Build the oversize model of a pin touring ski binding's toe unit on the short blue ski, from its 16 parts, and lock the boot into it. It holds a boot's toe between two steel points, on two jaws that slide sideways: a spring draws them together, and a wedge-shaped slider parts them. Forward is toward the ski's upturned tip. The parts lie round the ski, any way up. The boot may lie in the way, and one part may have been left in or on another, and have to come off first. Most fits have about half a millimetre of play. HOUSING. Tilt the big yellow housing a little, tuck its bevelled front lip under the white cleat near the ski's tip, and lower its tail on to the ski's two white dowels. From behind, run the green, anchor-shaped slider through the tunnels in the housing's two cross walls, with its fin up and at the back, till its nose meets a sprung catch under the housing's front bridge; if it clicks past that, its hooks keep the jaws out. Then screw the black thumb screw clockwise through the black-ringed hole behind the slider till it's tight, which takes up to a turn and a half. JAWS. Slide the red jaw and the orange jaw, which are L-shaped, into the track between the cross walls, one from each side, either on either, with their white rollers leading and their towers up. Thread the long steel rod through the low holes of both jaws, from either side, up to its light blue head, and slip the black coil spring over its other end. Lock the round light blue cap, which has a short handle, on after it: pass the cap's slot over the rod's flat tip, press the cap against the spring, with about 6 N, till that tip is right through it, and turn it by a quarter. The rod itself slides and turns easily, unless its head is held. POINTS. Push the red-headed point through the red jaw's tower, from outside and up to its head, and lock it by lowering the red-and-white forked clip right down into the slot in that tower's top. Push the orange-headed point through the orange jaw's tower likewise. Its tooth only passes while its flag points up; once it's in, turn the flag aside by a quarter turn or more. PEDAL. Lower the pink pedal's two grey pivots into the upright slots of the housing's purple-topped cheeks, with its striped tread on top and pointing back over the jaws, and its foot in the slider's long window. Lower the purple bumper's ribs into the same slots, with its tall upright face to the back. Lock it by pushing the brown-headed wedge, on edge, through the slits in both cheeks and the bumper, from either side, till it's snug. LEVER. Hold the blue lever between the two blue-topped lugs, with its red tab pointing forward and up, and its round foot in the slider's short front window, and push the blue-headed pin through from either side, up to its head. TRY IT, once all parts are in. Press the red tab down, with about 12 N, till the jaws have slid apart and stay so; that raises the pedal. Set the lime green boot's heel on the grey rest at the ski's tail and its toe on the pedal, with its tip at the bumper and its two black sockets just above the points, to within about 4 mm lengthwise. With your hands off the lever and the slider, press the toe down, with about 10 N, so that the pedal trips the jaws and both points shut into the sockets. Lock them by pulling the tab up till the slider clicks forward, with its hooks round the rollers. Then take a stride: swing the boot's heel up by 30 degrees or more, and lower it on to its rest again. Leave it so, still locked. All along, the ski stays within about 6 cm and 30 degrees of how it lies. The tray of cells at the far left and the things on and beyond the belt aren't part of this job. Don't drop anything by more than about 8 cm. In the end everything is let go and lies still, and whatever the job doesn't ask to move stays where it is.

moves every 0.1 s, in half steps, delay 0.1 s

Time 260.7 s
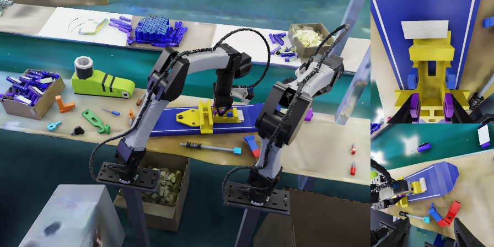C548 R585697452465581547586548482064 L536725468497600499504499400049

L502518516501494492490
L502518516501494492490
L502518516501494494490
L502518514501494494490
L502518516501494494490
L502518516501494494490
L502514514501494494490
L504510514501494496490
L504506514502494498490
L506502513
L508498513504496499490
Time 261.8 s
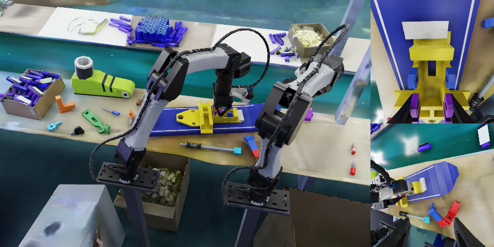C548 R585697452465581547586548482064 L536725468497600499504499400049

L508496513
L508496513504496499490
L508498513504494497490
L508498513504494497490
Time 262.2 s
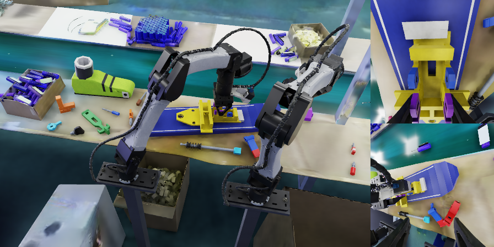C548 R585697452465581547586548482064 L536725468495600499503499400049

L508500513503494495490
L506500513503494495490
L506500511503494495490
L506500511503494495490
